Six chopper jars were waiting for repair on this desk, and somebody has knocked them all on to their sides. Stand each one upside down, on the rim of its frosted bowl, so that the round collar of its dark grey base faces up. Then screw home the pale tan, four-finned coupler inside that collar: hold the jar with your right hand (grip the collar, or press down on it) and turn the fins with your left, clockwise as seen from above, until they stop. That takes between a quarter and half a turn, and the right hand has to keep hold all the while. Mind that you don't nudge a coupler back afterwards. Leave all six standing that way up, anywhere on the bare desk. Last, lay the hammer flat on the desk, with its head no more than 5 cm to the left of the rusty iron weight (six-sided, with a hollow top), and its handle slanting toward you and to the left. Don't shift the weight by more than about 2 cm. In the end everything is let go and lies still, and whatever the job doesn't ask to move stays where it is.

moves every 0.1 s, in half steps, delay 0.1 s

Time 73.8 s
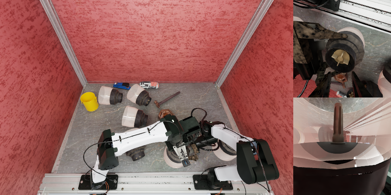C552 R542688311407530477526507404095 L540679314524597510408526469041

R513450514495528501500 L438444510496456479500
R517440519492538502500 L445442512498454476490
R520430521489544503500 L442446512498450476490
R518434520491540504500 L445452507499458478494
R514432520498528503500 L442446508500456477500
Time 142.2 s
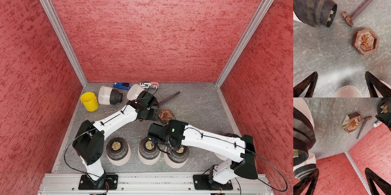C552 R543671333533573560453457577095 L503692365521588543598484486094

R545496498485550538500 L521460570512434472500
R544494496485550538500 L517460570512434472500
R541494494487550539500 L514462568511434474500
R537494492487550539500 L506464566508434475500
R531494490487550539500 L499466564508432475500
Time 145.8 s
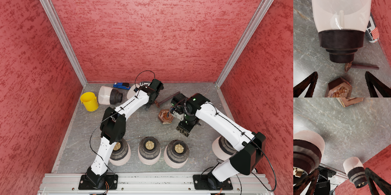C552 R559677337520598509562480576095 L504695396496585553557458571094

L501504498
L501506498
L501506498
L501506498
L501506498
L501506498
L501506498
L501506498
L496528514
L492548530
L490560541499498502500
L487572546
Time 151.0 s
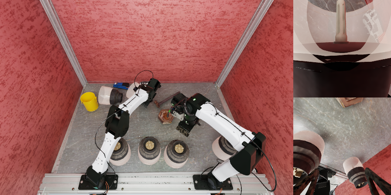C552 R559677337520597509562480576095 L502704406495586550557461573077

L501486503
hold
L499510497
L499520495
L498522492494500503490
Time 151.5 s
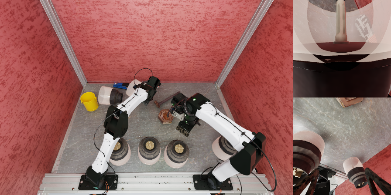C552 R559677337520597509562480576095 L502699407496584554555456571077

L497520494495500501490
L499516495
L499516495
L501508498
L501508498
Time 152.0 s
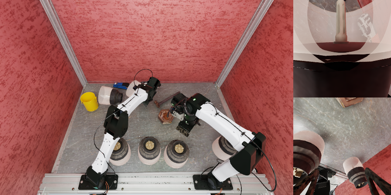C552 R559677337520597509562480576095 L502701406496585553556458572077

L501508498
L503488488492500491490
L502470476484500479490
L503456463477500468490
L502438457474498457490
L502422453473498452490
L504408449473498447490
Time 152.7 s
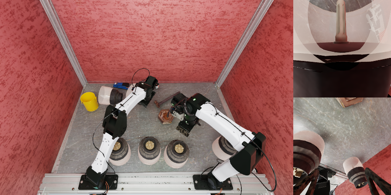C552 R559677337520597509562480576095 L502700401505591542551461577077

L507408444472500444490
L511414437469502445490
L511424433468504444490
L511434430465504445490
L512442428463506444490
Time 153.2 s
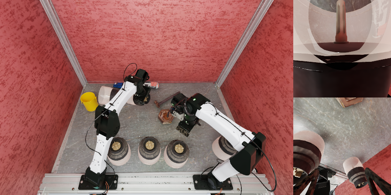C552 R559677337520597509562480576095 L500688394529591529538461584077

L511446425461506445490
L512448424462506443490
L513448422460506442490
R493510500494510503500 L511448421461506440490
R488520500488518509500 L512444424462506438490
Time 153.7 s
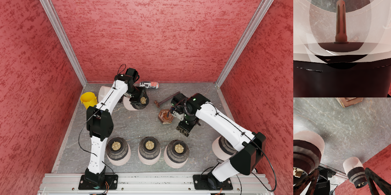C552 R559677337520597509562480576095 L498682384552585512529470591077

R479532500480528514500 L514446425460506437490
R470546499471536518500 L516446426461506436490
R463552497467542520500 L517450427462506434490
R459550495466544522500 L518452429462506434490
R456544495466546522500 L521450440467506434490
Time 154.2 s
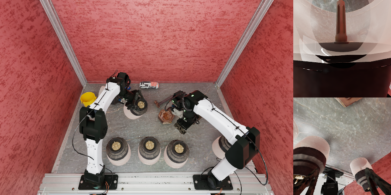C552 R557681339513599497575492566095 L496680374571570497521483596077

R452540495465546524500 L522448450470504436490
R449538496465548524500 L522446455472502440490
R450538494464548523500 L520446458473502443490
R446532497464548523500 L519442463477500445490
R444530497464548523500 L519444467478500446490
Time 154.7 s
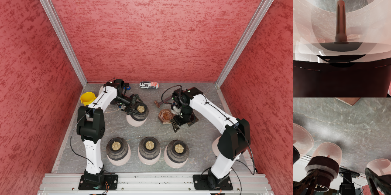C552 R551687340497598479589512543095 L496681368583554489518492598077

R441526498462548522500 L518448469476498449490
R440522500460548521500 L516450472477498452490
R438518503460548521500 L514460476480498456490
R439516501458550520500 L513468482484498460490
R440512500458550520500 L512474484486498464490
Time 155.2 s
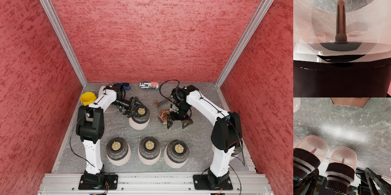C552 R542690343478592467595528516095 L497683366589544486517496598077

R440508504457550519500 L512476488487498467490
R437504509457550519500 L512476488486500469490
R437502512457550519500 L511480490485500470490
R439500513454550519500 L510486487484500472490
R440498516454548519500 L510492487481498473490
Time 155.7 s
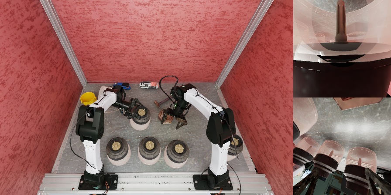C552 R533690346458582460591538484095 L497685366591540487517493598077

R439496522454548519500 L508496486480498475490
R439494525454548519500 L507500488480500479490
R442492529452548518500 L507500488481500482490
R444492532452548518500 L505498487481500482490
R447492536452548518500 L505498487482500483490
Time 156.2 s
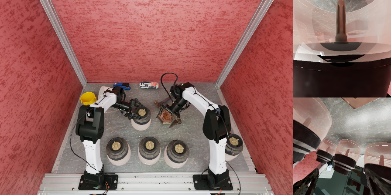C552 R525687352440569460578541453095 L497685365592537487517492598077

R449492540450548517500 L506500485480500483490
R452492543449546519500 L505498487480500483490
R453494549449546519500 L505498487480500483490
R459496550449544519500 L505498487481500484490
R463496552449542519500 L505498487483500485490
